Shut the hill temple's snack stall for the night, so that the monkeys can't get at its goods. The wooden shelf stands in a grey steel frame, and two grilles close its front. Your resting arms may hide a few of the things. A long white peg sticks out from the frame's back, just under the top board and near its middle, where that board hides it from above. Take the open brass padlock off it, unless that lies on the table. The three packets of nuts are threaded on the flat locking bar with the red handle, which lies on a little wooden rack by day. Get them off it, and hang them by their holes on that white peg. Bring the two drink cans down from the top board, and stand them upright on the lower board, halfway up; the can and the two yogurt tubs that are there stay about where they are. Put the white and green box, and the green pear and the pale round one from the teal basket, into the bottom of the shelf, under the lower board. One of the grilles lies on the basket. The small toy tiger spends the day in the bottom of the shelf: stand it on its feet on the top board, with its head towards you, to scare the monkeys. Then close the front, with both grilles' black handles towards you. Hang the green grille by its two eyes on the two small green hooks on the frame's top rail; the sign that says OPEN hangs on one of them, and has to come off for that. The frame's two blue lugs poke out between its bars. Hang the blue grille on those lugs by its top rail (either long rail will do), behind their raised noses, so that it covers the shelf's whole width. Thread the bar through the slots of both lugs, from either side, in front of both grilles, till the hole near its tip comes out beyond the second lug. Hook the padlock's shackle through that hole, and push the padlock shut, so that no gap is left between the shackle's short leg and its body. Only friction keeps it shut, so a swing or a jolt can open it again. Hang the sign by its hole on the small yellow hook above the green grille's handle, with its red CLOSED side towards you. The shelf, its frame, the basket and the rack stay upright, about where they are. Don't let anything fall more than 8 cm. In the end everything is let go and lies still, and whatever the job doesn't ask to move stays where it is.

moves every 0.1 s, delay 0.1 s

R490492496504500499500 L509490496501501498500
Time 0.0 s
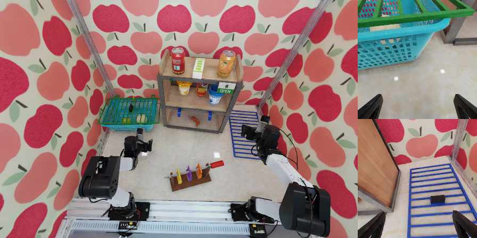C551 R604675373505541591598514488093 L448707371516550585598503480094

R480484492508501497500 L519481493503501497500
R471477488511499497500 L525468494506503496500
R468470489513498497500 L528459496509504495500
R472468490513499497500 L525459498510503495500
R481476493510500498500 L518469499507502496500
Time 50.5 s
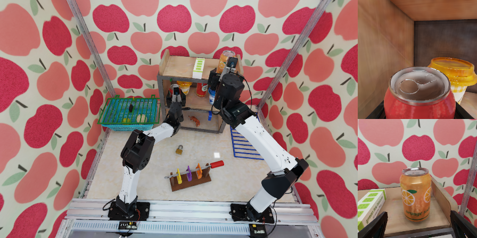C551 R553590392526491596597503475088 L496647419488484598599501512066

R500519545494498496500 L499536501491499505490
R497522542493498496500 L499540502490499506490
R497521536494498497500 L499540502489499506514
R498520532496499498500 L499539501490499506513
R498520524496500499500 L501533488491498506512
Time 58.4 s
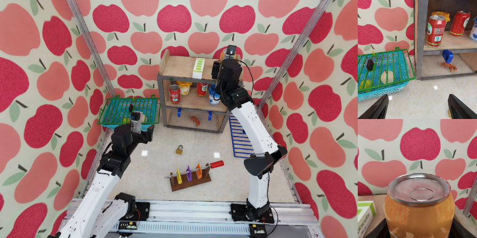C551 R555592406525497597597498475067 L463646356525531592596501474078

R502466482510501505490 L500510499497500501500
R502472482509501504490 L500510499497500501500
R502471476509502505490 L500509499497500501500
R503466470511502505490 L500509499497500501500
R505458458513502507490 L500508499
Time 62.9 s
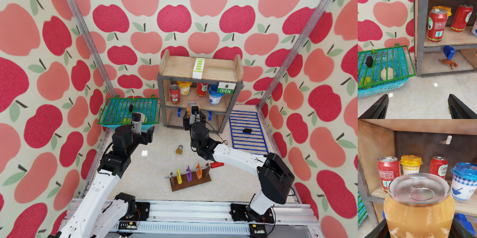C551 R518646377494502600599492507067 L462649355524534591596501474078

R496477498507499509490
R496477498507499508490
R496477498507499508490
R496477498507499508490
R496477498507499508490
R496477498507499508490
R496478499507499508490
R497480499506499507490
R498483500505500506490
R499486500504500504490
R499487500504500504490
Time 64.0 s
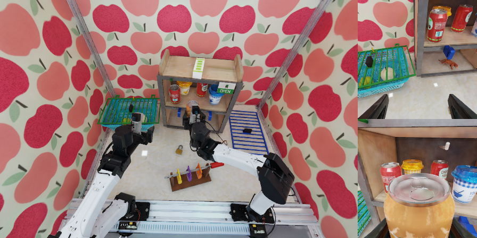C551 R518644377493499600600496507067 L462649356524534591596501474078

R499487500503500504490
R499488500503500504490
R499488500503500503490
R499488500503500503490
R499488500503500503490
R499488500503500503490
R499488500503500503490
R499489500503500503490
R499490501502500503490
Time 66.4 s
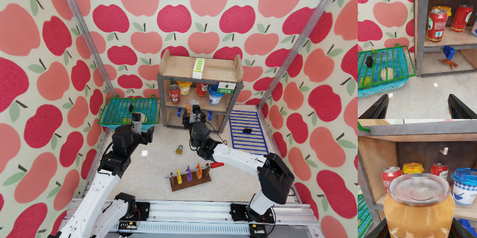C551 R517641377493496600600498507067 L462649356524534591596501474078

R500497500
hold
hold
R500497515
R500495530501500501490
R499497530
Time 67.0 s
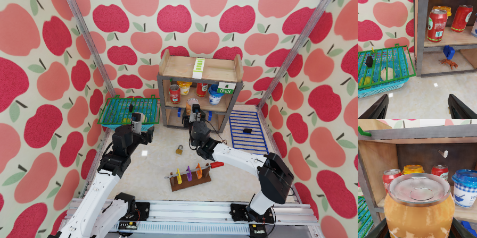C551 R516639379492495600600500508067 L462649356524534591596501474078

R502507536
R500513538498499497490
R497512531498499497490
R497512533498499497490
R498511535498499498490
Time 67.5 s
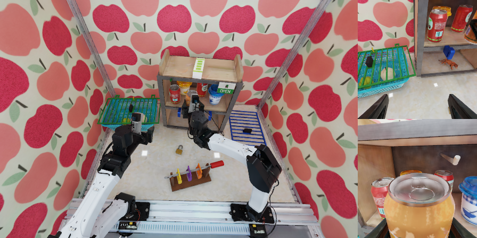C551 R517640393494494600600500506067 L462649356524534591596501474078

R497508538
R500511537
R501513532497499498490
R499514527497499498490
R498512521498499498490
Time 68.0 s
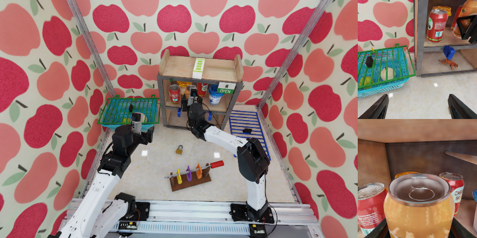C551 R516642407494493600600500506067 L462649356524534591596501474078

R498513517
R499513513
R500512512
R501511511498499499490
R501508510
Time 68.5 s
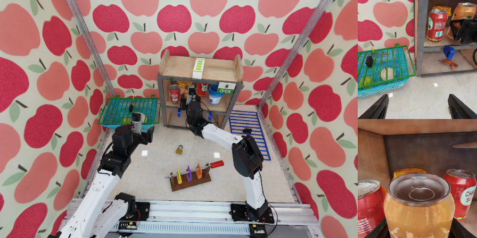C551 R514645411493494600600499507067 L462649356524534591596501474078

R501509509
R501510507
R501511506
R502509505
R503506504
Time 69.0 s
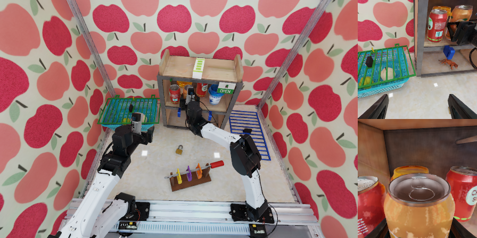C551 R514648413492496600600498508067 L462649356524534591596501474078

R504503503
R504502503
R504502503
R504502503
R504502503
R504502503
R504502503
R503502502
R501502501
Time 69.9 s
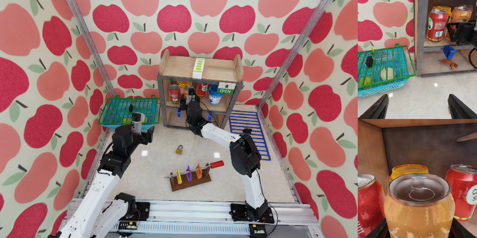C551 R515648414493496600600499507067 L462649356524534591596501474078

R499502500
R498502500
R499502500
R499502500
R499502500
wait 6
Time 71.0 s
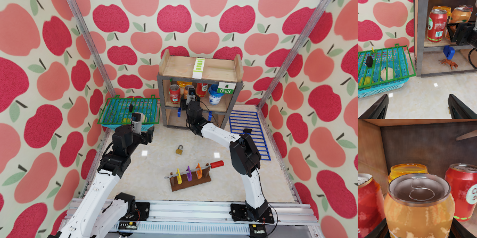C551 R515649414493496600600498507067 L462649356524534591596501474078

hold
R500506499
R500512499
R499520499497500498490
R499529500494500496490
R499534500492500494490
R499537500491500493490
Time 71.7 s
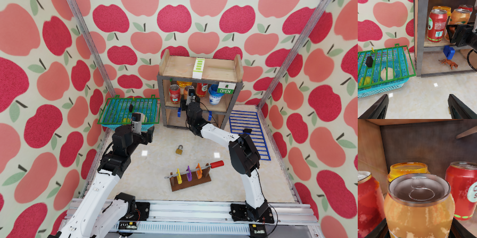C551 R515650414493495600600499507067 L462649356524534591596501474078

R499537500491500493514
R499537500491500493510
R499537500491500493509
R499540500490500492500
R499538500490500492500
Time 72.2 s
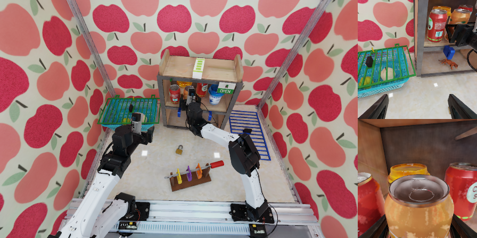C551 R515650414493494600600500507077 L462649356524534591596501474078

R499532500491500493500
R499518487494501495500 L508491510502497499491
R500507474496502496500 L515481519505494498491
R503504466497503496500 L523471525506495497495
R502502461496501494500 L526459525509495496500
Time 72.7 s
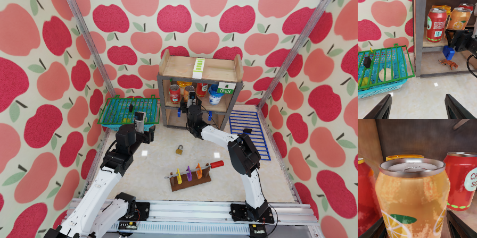C551 R518654411497496600600500503077 L468649360524535591596502474070

R495504459495499493500 L523456523510495496500
R497497463497499495500 L525454521511495496500
R500491465499499496500 L526458522509495496500
R503489465500500497500 L527461522508496497500
R506488475500501497500 L517470515506496497500
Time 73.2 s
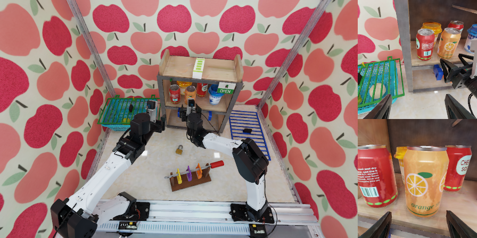C551 R515657399493500600600496507076 L479639368524528593597502475070

R506489477500501497500 L517470514507496497500
R505491476500500497500 L520469515507496497500
R504494472500499497500 L529464520507497497500
R503493477500499497500 L521471515506497497500
R501493481500497498476 L520472513506497497500
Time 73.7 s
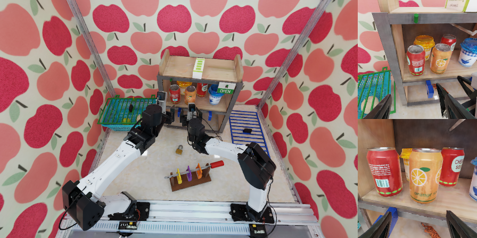C551 R514656389490499599599496510076 L491630375523522595597503476070

R501496483499494498476 L522471514506496498500
R500500481499492497487 L530466518507497498500
R500505483498489497500 L533466519507497498500
R502508487498487497500 L531469518507497499500
R504510491497487497500 L529470516507497499500
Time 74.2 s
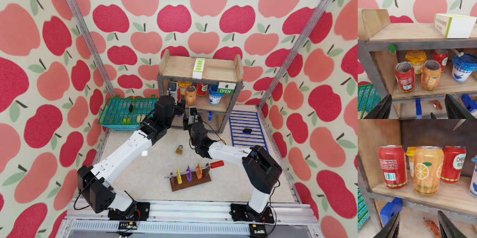C551 R515657385483500598598495517052 L501622381522516596597503477070

R504514490496484496500 L529470516507498499500
R505516489496481495500 L530470517507498498500
R502513488496482496500 L524475513506498499500
R500514485495479496500 L524479513506498499500
R498516482494476495500 L524481514505498499500
